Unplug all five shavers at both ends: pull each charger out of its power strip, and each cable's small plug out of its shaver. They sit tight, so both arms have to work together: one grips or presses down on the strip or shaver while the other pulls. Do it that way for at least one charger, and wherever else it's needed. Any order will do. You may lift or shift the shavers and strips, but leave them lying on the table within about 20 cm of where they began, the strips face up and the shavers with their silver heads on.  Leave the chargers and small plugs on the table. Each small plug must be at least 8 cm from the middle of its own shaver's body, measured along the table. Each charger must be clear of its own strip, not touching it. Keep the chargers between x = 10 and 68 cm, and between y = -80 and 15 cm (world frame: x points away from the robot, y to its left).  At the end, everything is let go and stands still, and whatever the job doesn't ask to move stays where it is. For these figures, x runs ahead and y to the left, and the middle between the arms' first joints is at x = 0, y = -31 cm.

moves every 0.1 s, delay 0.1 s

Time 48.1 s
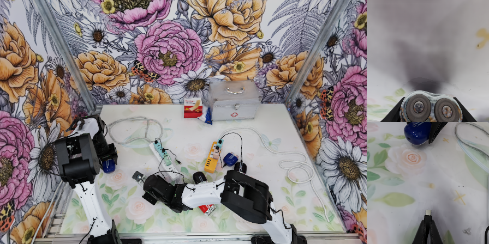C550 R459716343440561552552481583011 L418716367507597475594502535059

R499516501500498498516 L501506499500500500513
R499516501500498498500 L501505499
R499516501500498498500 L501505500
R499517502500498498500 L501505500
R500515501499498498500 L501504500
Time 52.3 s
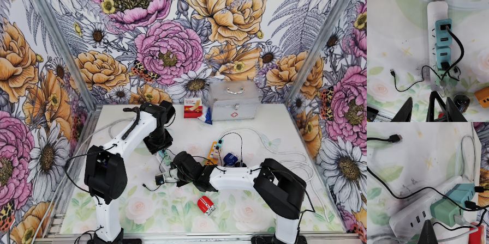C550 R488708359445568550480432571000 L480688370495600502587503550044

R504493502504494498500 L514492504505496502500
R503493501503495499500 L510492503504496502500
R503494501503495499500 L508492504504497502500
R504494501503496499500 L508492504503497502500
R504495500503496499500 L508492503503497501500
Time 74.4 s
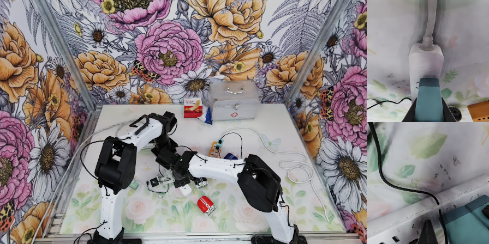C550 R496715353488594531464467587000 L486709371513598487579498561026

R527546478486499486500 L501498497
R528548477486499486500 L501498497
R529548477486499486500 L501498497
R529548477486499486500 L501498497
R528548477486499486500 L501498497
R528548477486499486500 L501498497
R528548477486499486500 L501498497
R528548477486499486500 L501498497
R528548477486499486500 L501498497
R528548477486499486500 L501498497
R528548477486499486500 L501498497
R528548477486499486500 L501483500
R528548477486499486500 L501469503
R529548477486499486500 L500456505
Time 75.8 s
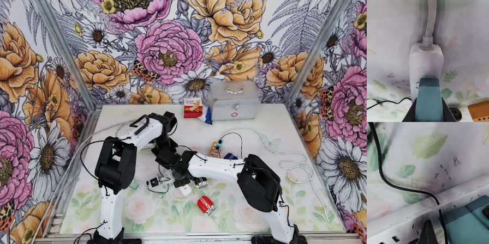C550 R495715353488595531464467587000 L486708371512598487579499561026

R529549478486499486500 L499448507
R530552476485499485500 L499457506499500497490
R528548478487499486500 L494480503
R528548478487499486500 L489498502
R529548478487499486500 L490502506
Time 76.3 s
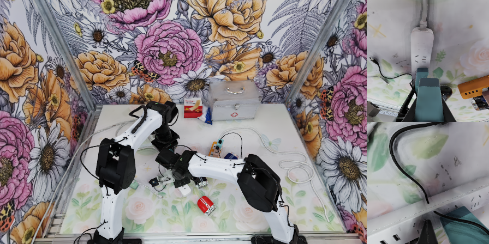C550 R496715353488595530464468588000 L489694371515598485579497561026

R529548478487499486500 L490502508
R528548478487499486500 L490502508
R528548478487499486500 L492503508
R529548478487499486500 L493503509
R528548478487499486500 L496503509
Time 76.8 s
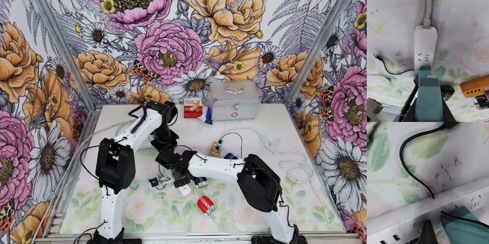C550 R496715353488595530464468588000 L488694370514598484580499560026

R528548478487499486500 L498503508
R529548478487499486500 L499505506
R528548478487499486500 L499505504
R529548478487499486500 L500504504
R529548478487499486500 L501502503
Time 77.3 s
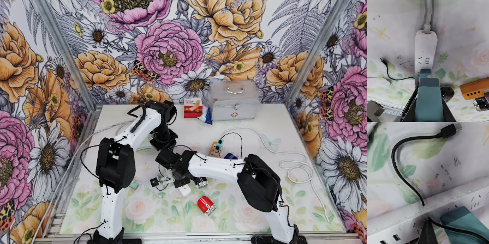C550 R496715353488595530464468588000 L487695372513598484580499560026

R528548478487499486500 L501501502
R529548478487499486500
R529548478487499486500
R528548478487499486500
R529548478487499486500
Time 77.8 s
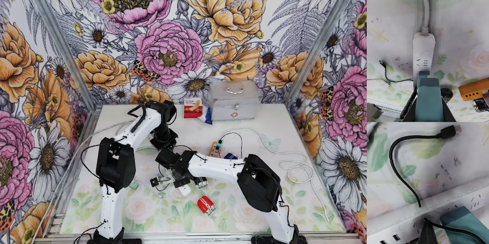C550 R496715353488595530464468588000 L487695372514598485580498560026

R529548478487499486500
R524542480489500488500 L486505496
R519536483491500490500 L472510493500501500490
R517532485492500491500 L465510492
R517533485492500491500 L463504493503502499490
R517533485492500491500 L465500496505504498490
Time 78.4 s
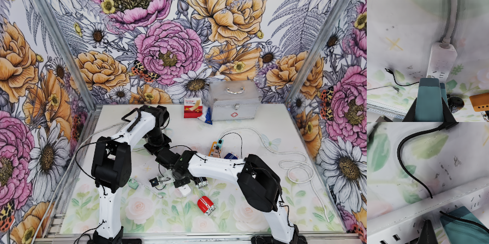C550 R496715353488595530464468588000 L475702369512597481579502562026

R517533485492500491500 L467500497506504498490
R517533485492500491500 L465504497505504498490
R517533485492500491500 L466506497505504498490
R517533485492500491500 L470505497505504499490
R517533485492500491500 L476504498505505499490
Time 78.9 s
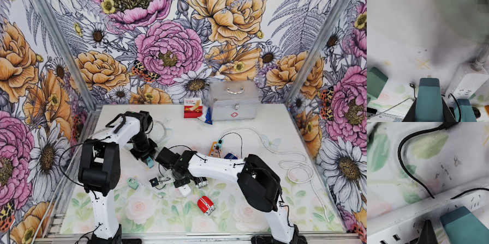C550 R496715353488595530464468588000 L462707366513597481579501561026

R517533485492500491500 L482502500506505499490
R517533485492500491500 L485501500505504499490
R517533485492500491500 L487500500505503499490
R517533485492500491500 L492496501505502499490
R517533485492500491500 L496497501504502500490
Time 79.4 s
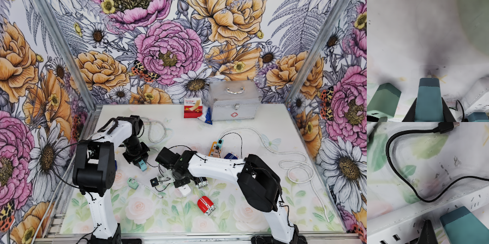C550 R496715353488595530464468588000 L456711366513597482581500559026

R517533485492500491500 L499497501504502500490
R517533485492500491500 L500500501504502500490
R517533485492500491500 L500501499503501499490
R517533485492500491500 L500501500
R517533485492500491500 L501501501
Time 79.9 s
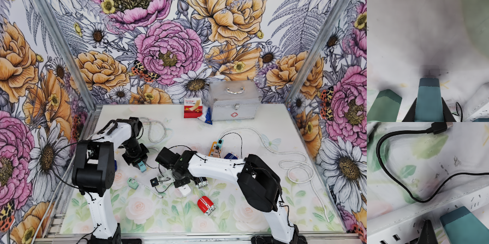C550 R496715353488595530464468588000 L456714366513598483582499558026

R517533485492500491500 L501499501503501499519
R517533485492500491500 L501497500502501500519
R517533485492500491500 L501496500502500500516
R517533485492500491500 L500496499
R517533485492500491500 L500496499
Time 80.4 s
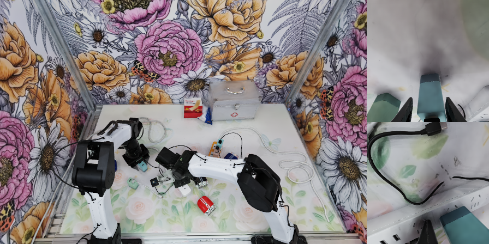C550 R496715353488595530464468588000 L456714366513598484582498558043

R517533485492500491500 L500495499
R517533485492500491500 L500495499
R517533485492500491500 L500495500
R517533485492500491500 L500496500
R517533485492500491500 L501498500
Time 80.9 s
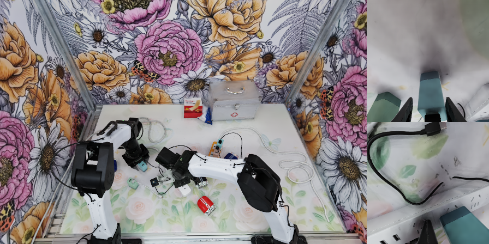C550 R496715353488595530464468588000 L456713366513598485582497558043

R517533485492500491500
R517533485492500491500
R517533485492500491500
R517533485492500491500
R511518490495500494500 L500482500
R505503496498500498500 L500465500
R499488502499501499500 L500443500
R493474507501501500500 L500429500
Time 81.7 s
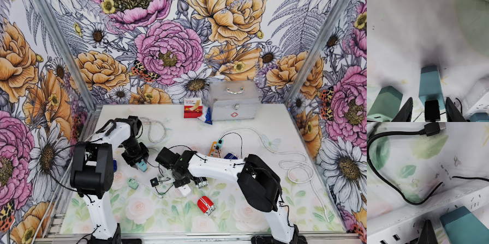C550 R495715353489595529464469588000 L456703368514598488582496558043

R493473505503506504500 L510437494498500499500
R496478500506511508500 L520452487496500498500
R503488496505511506500 L519474483493499498500
R505486494508514508500 L529485484494499497500
R499479495511515513500 L535488488496498496500
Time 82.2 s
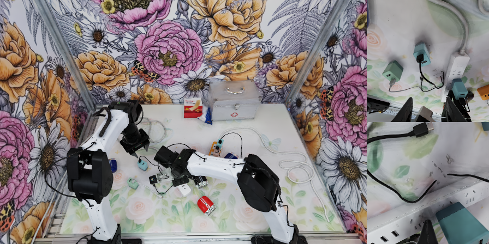C550 R496714353491594532472467590000 L460688367514598488582495557043

R498476495512515514500 L537488493498497496500
R497475499512516515500 L543490495500497495513
R497476502512517515500 L544494496500496495513
R500478503512517514500 L545497496500496495508
R499479503510514512500 L535497500501496495500
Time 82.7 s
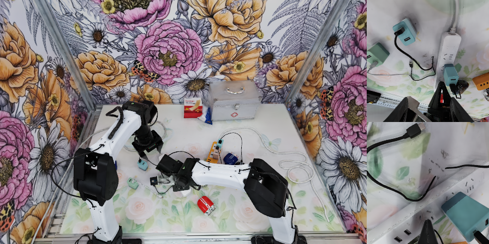C550 R497713349488589543492456589000 L477686362516598487583494556056

R498477504510512512500 L531498503501496495500
R498476506509511511500 L528500505502496495500
R499477505509510511500 L528501505502496496500
R499477505508509510500 L527502504501497496500
R499478503508507509500 L523502504500498496500
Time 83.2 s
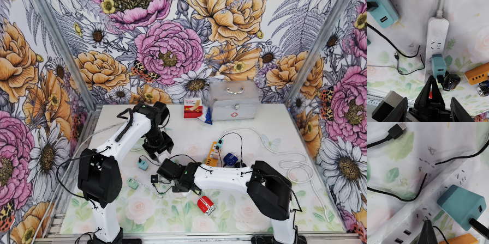C550 R497712350487586549503451587000 L485686362518598489581491558056

R499479503507506508500 L519503505500498497500
R499479503507506508500 L517503505500498497500
R499479503506506508500 L518504505499498497500
R499479502506505507500 L518505505499498497500
R499479502506505507500 L518505505499499497500
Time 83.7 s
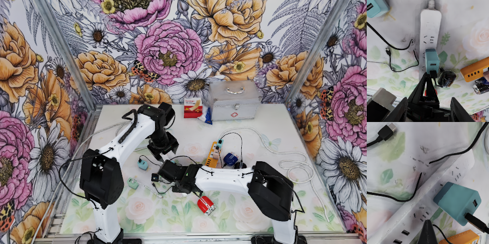C550 R498712351487584552508449585000 L489685361520598491580489559056

R499480501506504507500 L515506505
R499481501505504506500 L512506505
R499481501505503506500 L510506505
R497482502504502505500 L509506505
R498489502503501503500 L509506505
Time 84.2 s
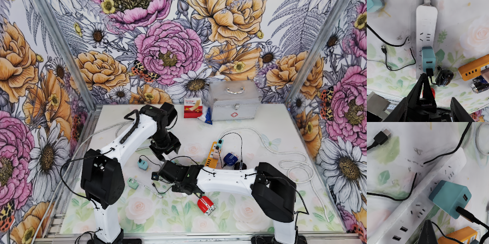C550 R497707351484581556514446583000 L491685362521597491580488559056

R500497501 L509506505
L508505504
R501503499 L505503502
R500503499 L502500501
R500502499
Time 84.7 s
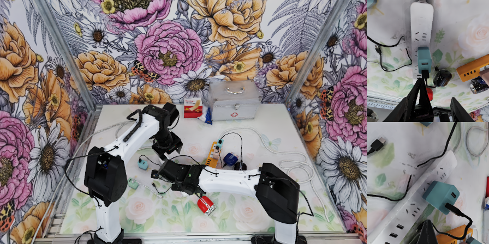C550 R497706351484580557514445582000 L493687363522597490580488559056

R500502499
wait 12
R500503501500502500500 L500513500499501501500
R500505501 L500526500498501502500
R500517504500504500500 L500538500497502503500
R500529506501505500500 L499546499495502504500
R500533506501505500500 L500543500496501504500
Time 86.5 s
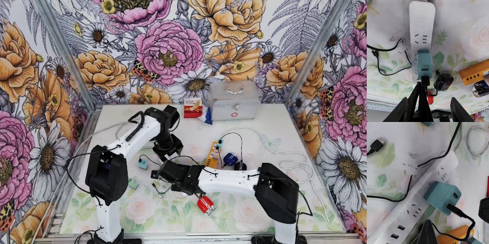C550 R497709351485581557515445582000 L493695362521597486580492560056

R500530505501505500500 L500539501497501503500
R498520505502504502500 L500532500498501503500
R497516505502503503500 L500528500498502503500
R501518502500502501500 L499523499498502502500
R504520498498501498500 L499519497499501502500
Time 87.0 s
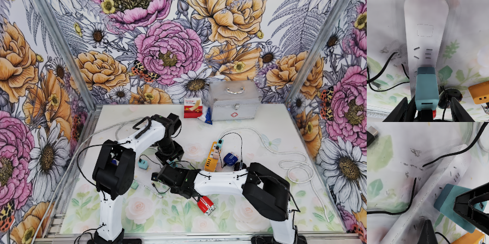C550 R496715353486579560519443580000 L493706363519597483580495560056

R505520497497500497500 L498514496499501502460
R506520496496500497500 L498510496499501502460
R506520496496500497500 L498507496499502502463
R506520495495500497500 L498507497499502502474
R506520495495500497500 L498507497499501502474
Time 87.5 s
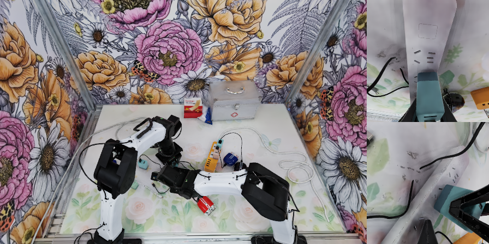C550 R496715353486578561519442579000 L493707363518597482580496560027

R506520495495500497500 L498507497499501502474
R506519495496500497500 L498507497
R506519495496500497500 L498507497
R506519495495500497500 L499507497
R507519495495500496500 L498507497
R507519495495500496500 L498507497
R506519495495500496500 L498507497
R510526490492499494500 L498507497
R513531487490499492500 L499507497
R516535484488498490500 L499507497
R517538482487498489500 L498507497
R518540481486497489500 L499507497
R519542479485497488500 L499507497
R519542479486497488500 L499507498
R520544478485497487500 L499506498
R522547477484497486500 L499506498
R523549476483497486500 L499506498
R524551475483497485500 L499506498
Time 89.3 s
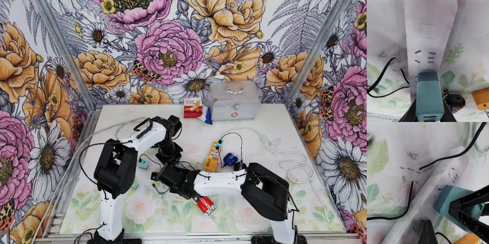C550 R496715353485578561520442579000 L493708363518597482580496560026

R524551475483497486500 L499506498
R524551475483497486500 L499506498
R524551476483497486500 L499506498
R524550475483497486500 L499506498
R524550475483497486500 L499506498
R523551475483496486500 L499506498
R524551475483497486500 L499506498
R524551475483497486500 L499506498
R524551475483497486500 L501492499
R524550475483497486500 L503477501
R524551475483497486500 L503461501
R524551475483497486500 L502445501
R524551475483497486500 L502446501502500498490
R525552474482496485500 L502449499503499495490
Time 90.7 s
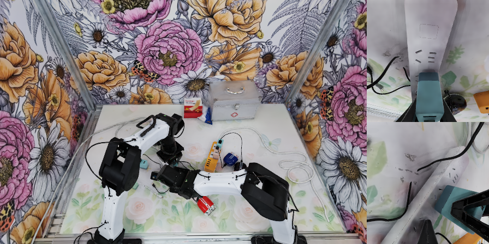C550 R495714354484576563521441578000 L492706364510597479581504558026

R528556471481496483500 L504455497503499493490
R530557470480496482500 L506457496502499492490
R530557470480496482500 L506457496502499492490
R530557470480496482500 L506457496502499492490
R531558470480496482500 L507459496502499491490
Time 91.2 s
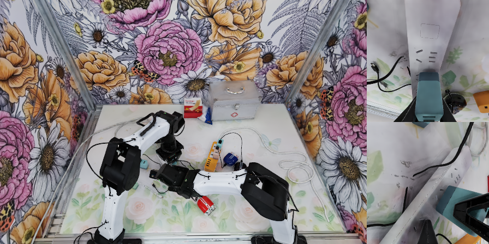C550 R494715354484577562520441578000 L493701364511597479581503558026

R529551473482496484500 L503473496502499494490
R529551472482496484500 L497498494
R529551472482496484500 L496515497496500504490
R529551472482496484500 L496519501497500504490
R529551472482496484500 L497518502498500504490
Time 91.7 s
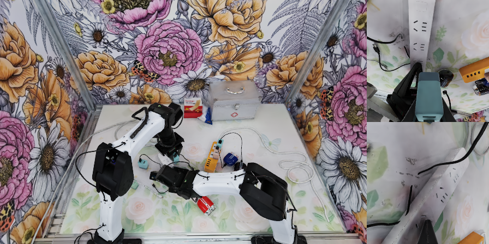C550 R494715354484577562520441578000 L495690363519597482581495558026

R529551472482496484500 L497514503499500503490
R529551472482496484500 L499507504
R529551472482496484500 L500502505
R529551472482496484500 L500500504
R529551472482496484500 L500500502
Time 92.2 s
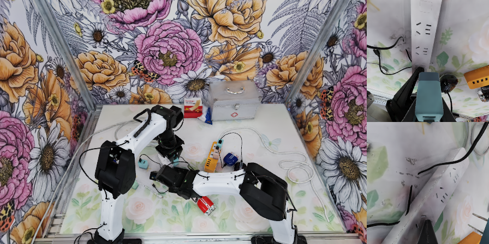C550 R494715354484577562520441578000 L494694363517597481581498559026

R529551472482496484500
R529551472482496484500
R529551472482496484500
R529551472482496484500
R529551472482496484500
R522540479485497487500 L500498503
R514528486488498490500 L501498507
R509522489490499491500 L502498509
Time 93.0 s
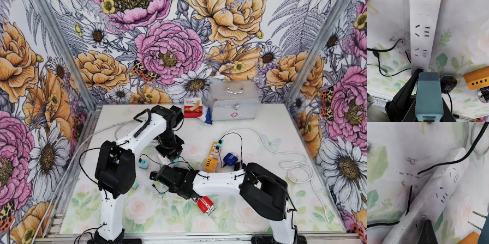C550 R494715354484577562520441578000 L494694363516597481581498558026

R506507492492499493500 L502498513
R503493495494499496500 L501499515
R501480499497500499500 L500499516
R500479500 L499499512
R505473499 L500503517499494501490
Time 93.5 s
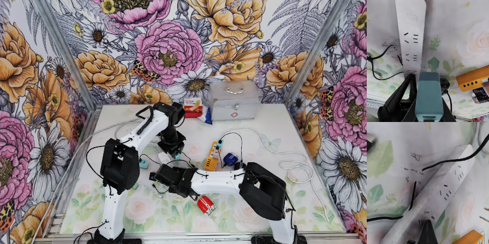C550 R496715352489581558516444581000 L496694369517597483581496558026

R508466499501501504500 L501508523499487501490
R516462496501501505500 L503514533499481501490
R523462494502501505500 L503520538499477501490
R531470492501501504500 L505523540500475501490
R532478493501501503500 L505522537500475501490
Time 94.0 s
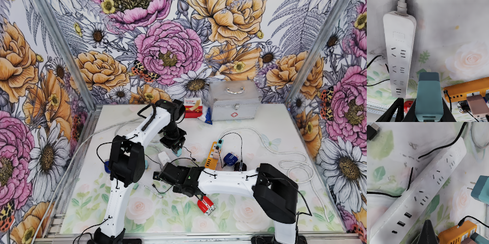C550 R502708349488581558516444582000 L497700380519597484569498572026

R524484497 L504515527501480500490
R521485498501501503500 L503512522501482500490
R518485499502500503500 L502510519501483500490
R519485498502500503500 L501511518501484500490
R515483500502500504500 L501512517501485500490
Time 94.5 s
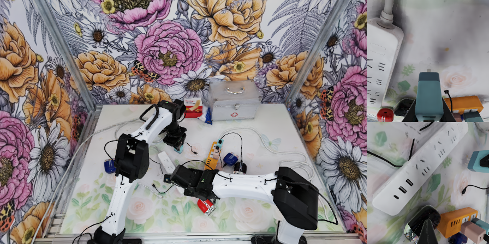C550 R513707345490582557516445582000 L498706387520597488554499584026

R508483503502500505500 L500508514501489500490
R504485504502500504500 L499508510501492500490
R500487505502500504500 L498510508501495500490
R499487505502500504500 L498512506500496500490
R499487505502500504500 L498513504500497500490
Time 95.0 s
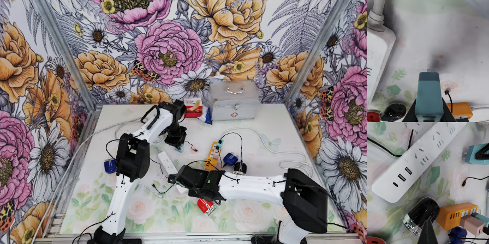C550 R515706345489582557517445582000 L498709389521597491548498588026

R499487505503500504500 L498512504500497500490
R499488505502500503500 L497513504
R499492503 L498508505500497500518
R499496502 L498505505500497500518
R499498501 L498504504500498500516
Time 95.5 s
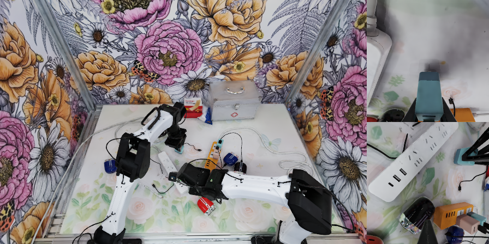C550 R515703346487581558518445581000 L498712390521597491547498588041

R499498501 L497504504
R499498501 L497504503
R499498501 L497504503
R498498500 L497504502
R498498500 L498504501
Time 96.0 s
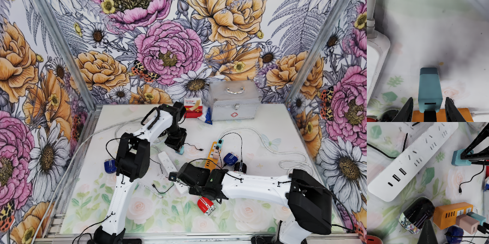C550 R515703346487581558518445581000 L498712391521597492546497589042

R498499500 L499503500
R498498500 L500502500
R499498500
R498499500
R499499500
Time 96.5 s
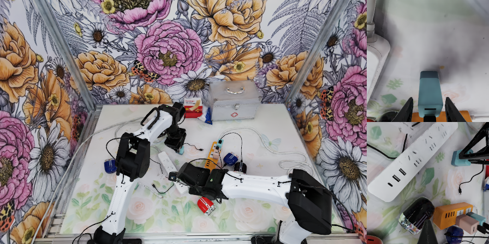C550 R515703346487580558518444581000 L498713391521597491545498589042

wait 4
L501484500502500499500
L501469500504500497500
L500467500505500497500
L501453501507500496500
L501440501509500495500
L501430501510500494500
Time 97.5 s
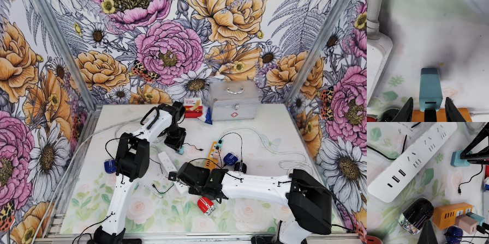C550 R514703346487580558518444581000 L498708391522597493545496589042

R506500501497506503500 L503427499512504495500
R512500502494513506500 L504429495512508497500
R521499504491519509500 L506439490513512500500
R528497505489522511500 L509448486514515501500
R535496505487524512500 L512457482515517502500
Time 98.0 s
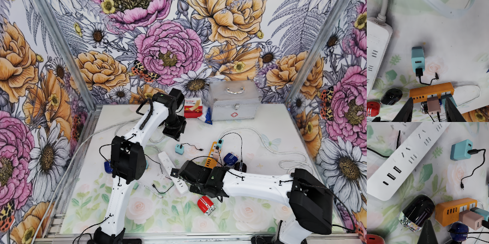C550 R520702348489583554536453580000 L499688392524597506551482584042

R539498504486524512500 L517462482516519502500
R543501502485523511528 L519469484518520502530
R545505500484523511528 L520475488519520502530
R548508497482522510519 L522480489521520502516
R548509496481521510500 L525481492522520501500
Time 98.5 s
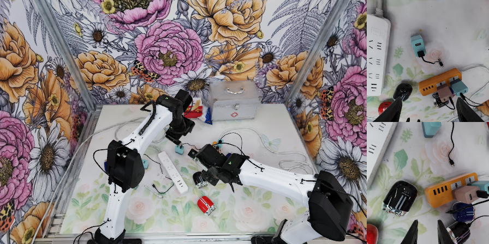C550 R533698351489588546563470571027 L505684384521597512568477570071

R547509497481520510500 L528483492523520501500
R545508496481520510500 L531483494524520500500
R542507495481519510500 L532486493525520501500
R539506495480519511500 L534487494526520501500
R534501498481519511500 L537489494526519501500
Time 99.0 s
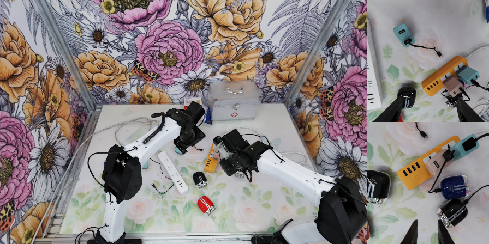C550 R551698353488594532584492553027 L516688376520595524584471547071

R530496501482519511500 L540490494526519502500
R525494503482519510500 L542491494526518502500
R523499501480519509500 L543491494526518502500
R515505496483513506500 L531486499521513500500
R514505495483514506500 L531488500521512500500
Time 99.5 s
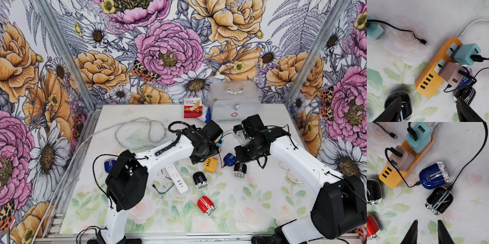C550 R561692358483596522595510530027 L530694369520590538594471519071

R515503496482515507500 L534492498521512502500
R513502498485514506500 L528494498518510502500
R514502499485515505500 L534500493517511503500
R513502498484516506500 L535508492517512504500
R511503498485514505500 L528509496515510504500
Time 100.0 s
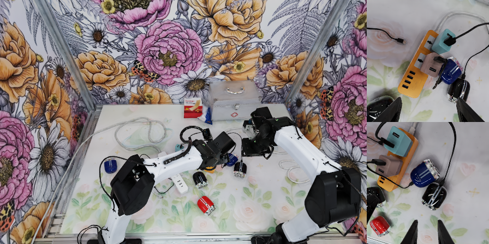C550 R566689361480597513598519512027 L541695366523583551596472503071

R514503499484517505500 L531511493515511505500
R513502498483518505500 L534509493517511505500
R510502497485515505500 L530504496516509503500
R510503497485515505500 L532504493515510503500
R509504495484515505500 L531501495515509502500
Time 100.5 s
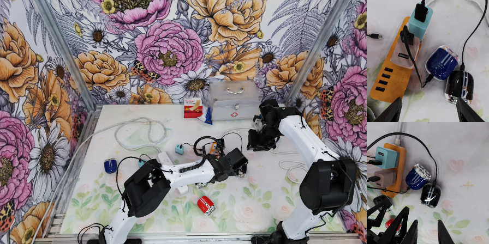C550 R571686365477597508597524491027 L551704360523579557597481487071

R509503497485515505500 L530500496515508502500
R506505495487511504500 L525497497512507501500
R504505493488509503500 L524492498511506499500
R503505493488508503500 L524487501511505498500
R504505495489508503500 L524487501511505497500
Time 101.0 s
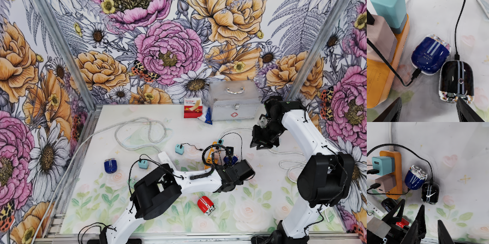C550 R573684366474597503594526476027 L556709357522575563597489479071

R505507495489508503500 L523489499510505498500
R504507494490507503500 L520491498508505498500
R503507495490507503500 L519490499508504498500
R502507495491506503500 L519489499508504498500
R502507495491506503500 L519489498508504498500
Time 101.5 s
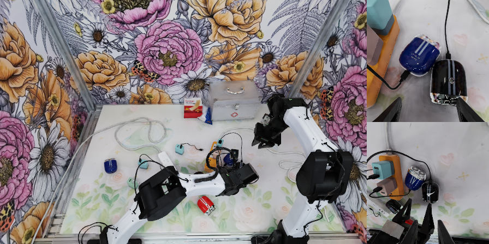C550 R575683368473596502591526468027 L560711356524572565596492474071

R502507494491505502500 L518488498507504498500
R501508494492504502500 L515488499506503497500
R501508494492503502500 L513486501505502497500
R500509493492502502500 L512486501505502496500
R500509494493502502500 L511486501505502497500
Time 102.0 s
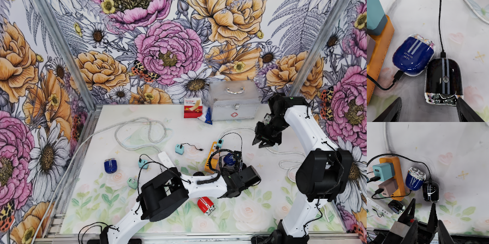C550 R575683368472596501590527465027 L562711356524571566596493472071

R500509494493502502500 L511487501505502497500
R500507495494501501500 L509489500504501497500
R500505495496501501500 L507491500503501497500
R500502497 L504495500
L501497501
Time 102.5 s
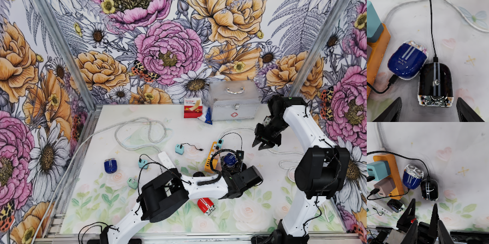C550 R575685366470595495589526462027 L565708356527567569595492470071

hold
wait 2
L505506504500501501500
L511512508500502501500
L514519512
L513525513499503501500
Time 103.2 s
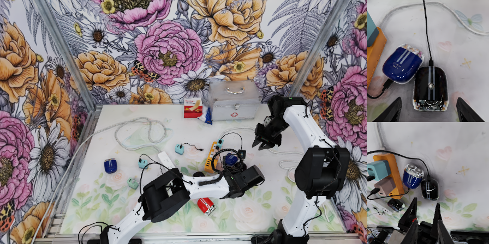C550 R575685366470595495589526462027 L568709357529566570595491469071

L508525512
L505520513
L504513512
L505509509
L504507505
